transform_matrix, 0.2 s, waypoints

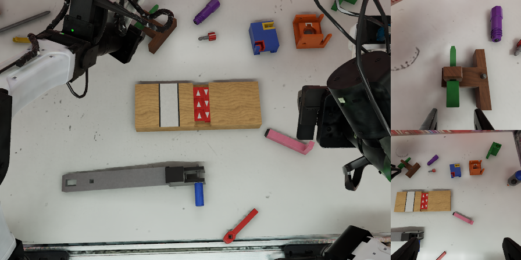R 207 -215 340, 64 0 -77, 0 -100 0, 92. L 474 87 62, 56 -41 -72, -59 -80 0, 37. Camera 0 0 854, 31 -5 -95, -3 -100 4
right matrix: 0.770 0.000 0.637 0.207 0.001 -1.000 -0.002 -0.215 0.637 0.003 -0.770 0.340; gripper: 0.092
left matrix: 0.576 -0.595 0.561 0.474 -0.428 -0.804 -0.414 0.087 0.697 -0.001 -0.717 0.062; gripper: 0.037

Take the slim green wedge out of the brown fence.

right matrix: 0.771 0.000 0.636 0.207 0.002 -1.000 -0.003 -0.215 0.636 0.004 -0.771 0.340
left matrix: 0.570 -0.585 0.577 0.484 -0.420 -0.811 -0.407 0.082 0.706 -0.010 -0.708 0.058; gripper: 0.036
